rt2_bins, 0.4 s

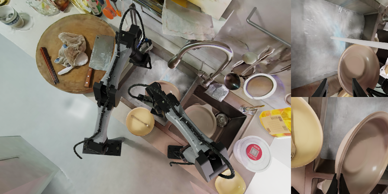R 234 -60 105, 12 6 -99, 95 -31 9, 5. L 441 12 124, -14 -51 -85, -34 -78 53, 40. Camera 101 -3 952, 20 1 -98, 7 -100 0

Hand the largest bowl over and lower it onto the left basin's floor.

0 127 128 128 129 127 128 255 114 126 110 123 141 130 147
